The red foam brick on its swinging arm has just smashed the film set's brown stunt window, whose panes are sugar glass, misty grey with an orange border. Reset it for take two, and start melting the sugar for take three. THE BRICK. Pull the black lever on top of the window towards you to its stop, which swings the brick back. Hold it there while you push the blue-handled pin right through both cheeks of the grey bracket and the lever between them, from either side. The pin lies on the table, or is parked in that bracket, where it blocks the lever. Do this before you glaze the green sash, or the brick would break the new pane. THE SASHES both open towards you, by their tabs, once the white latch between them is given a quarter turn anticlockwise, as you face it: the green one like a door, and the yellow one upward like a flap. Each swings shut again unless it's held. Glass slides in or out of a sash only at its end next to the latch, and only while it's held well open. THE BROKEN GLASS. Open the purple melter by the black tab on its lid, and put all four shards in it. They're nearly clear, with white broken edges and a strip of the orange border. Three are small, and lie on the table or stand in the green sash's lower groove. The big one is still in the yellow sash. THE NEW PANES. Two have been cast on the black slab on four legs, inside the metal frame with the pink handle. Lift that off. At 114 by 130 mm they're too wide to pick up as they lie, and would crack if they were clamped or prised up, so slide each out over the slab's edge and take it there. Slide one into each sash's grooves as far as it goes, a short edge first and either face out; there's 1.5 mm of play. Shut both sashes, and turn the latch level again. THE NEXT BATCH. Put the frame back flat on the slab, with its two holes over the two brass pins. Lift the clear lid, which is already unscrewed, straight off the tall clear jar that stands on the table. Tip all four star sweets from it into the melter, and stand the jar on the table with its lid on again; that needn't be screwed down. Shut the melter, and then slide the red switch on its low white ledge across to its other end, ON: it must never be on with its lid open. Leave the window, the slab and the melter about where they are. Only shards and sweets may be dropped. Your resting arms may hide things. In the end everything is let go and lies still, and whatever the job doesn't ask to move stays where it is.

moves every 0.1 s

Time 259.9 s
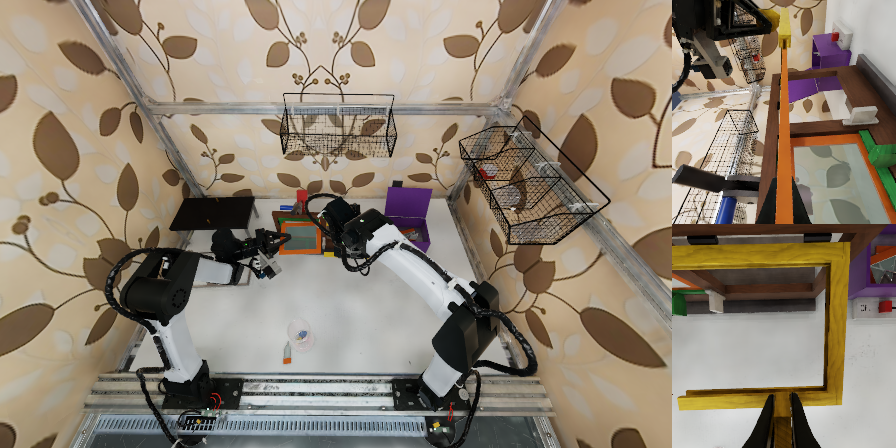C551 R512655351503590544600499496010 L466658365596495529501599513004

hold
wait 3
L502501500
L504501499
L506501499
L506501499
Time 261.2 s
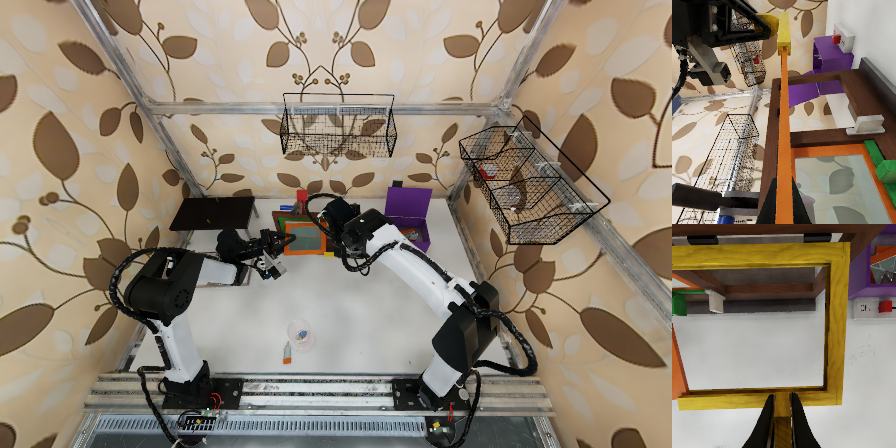C551 R512655351503590544600499496010 L470658364596495528501599514004

L502501496
L501502495
L500502493
L500502491
L499503489
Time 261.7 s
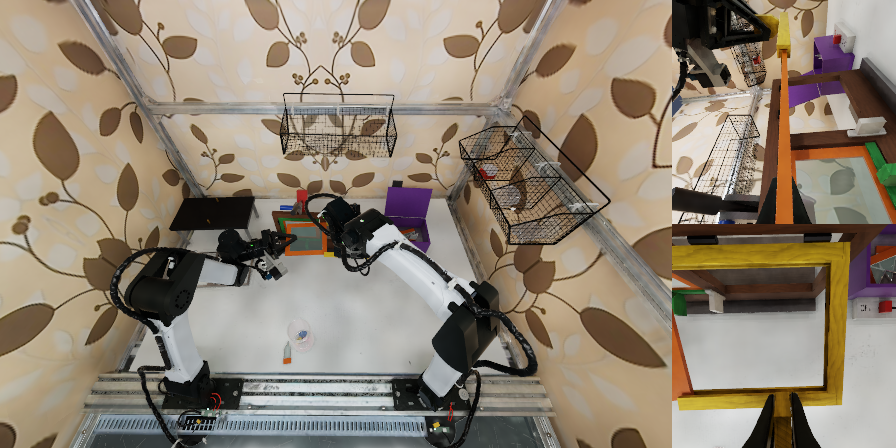C551 R512655351503590544600499496010 L470658364596494529501599515004

L499502490
L499502491
L501502493497503501496
L503502494497504501496
L504502495497505501496
L505502497497506501496
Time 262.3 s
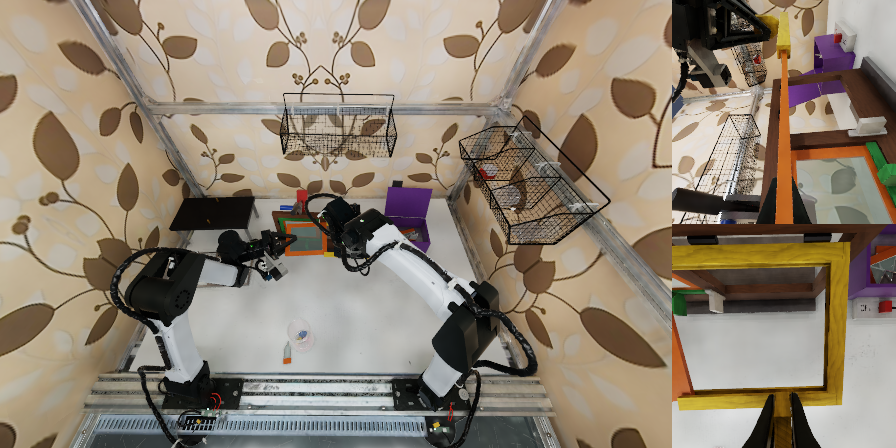C551 R512655351503590544600499496010 L470658364596494529501599515004

L506501498498507501496
L506501499499507501496
L508500499499507501496
L511500499499507501496
L500500500500500500496
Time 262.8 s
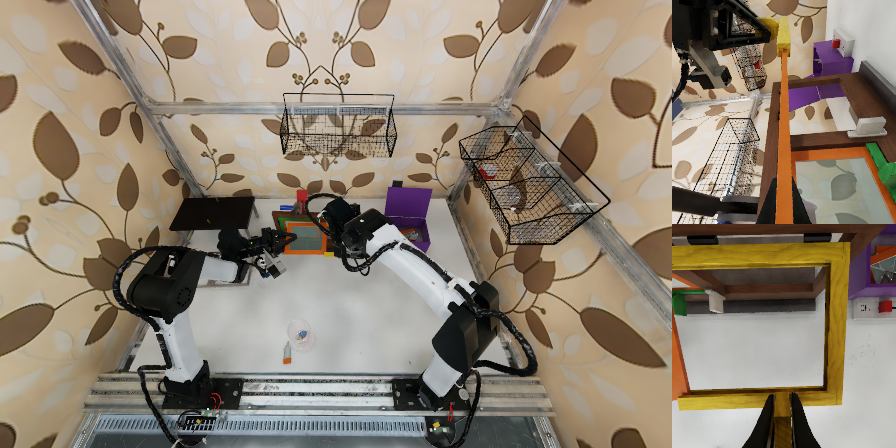C551 R512655351503590544600499496010 L470658365597495524501599515004

L500500500500500500496
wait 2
L500500499
L498500500498500500496
L498501497
L498501495
L498501492
L498502490
L498502488
L498503486
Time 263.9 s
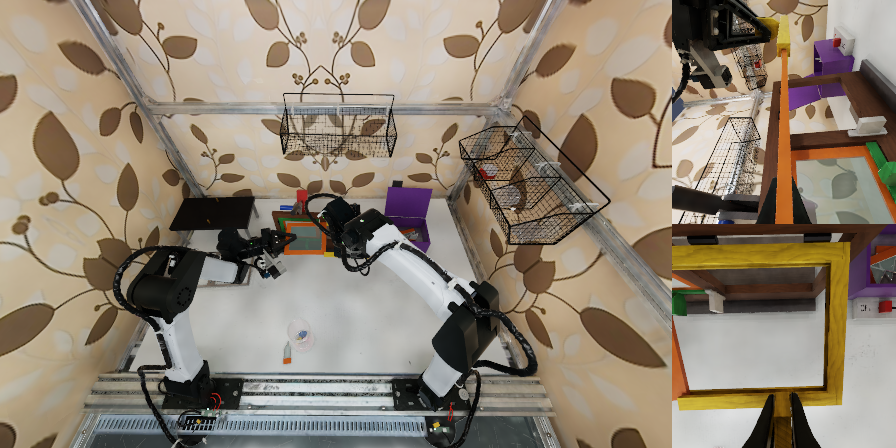C551 R512655351503590544600499496010 L470658364596494526502599515004

L499502487
L499502489
L501502491498502501496
L503502491498503501496
L505501492498504501496
L506501493498504501496
L508501494498505501496
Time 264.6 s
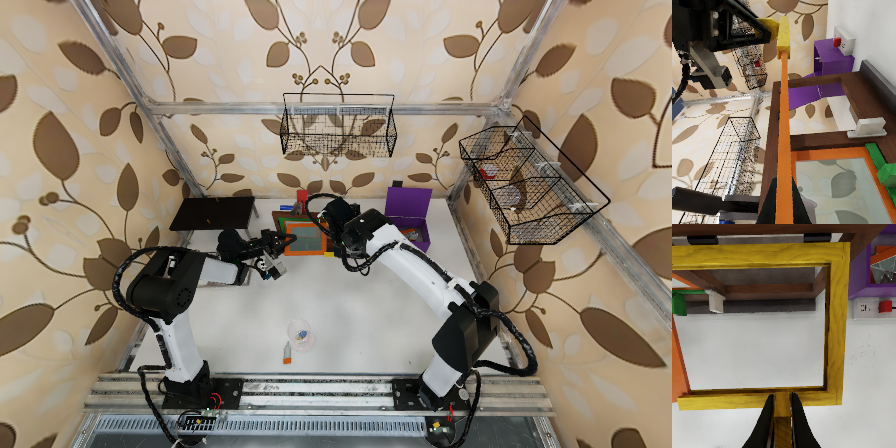C551 R512655351503590544600499496010 L470658364596494526502599515004

L508501495498505501496
L509501496498505501496
L510500496499505501496
L510500497499505501496
L510500498499504501496
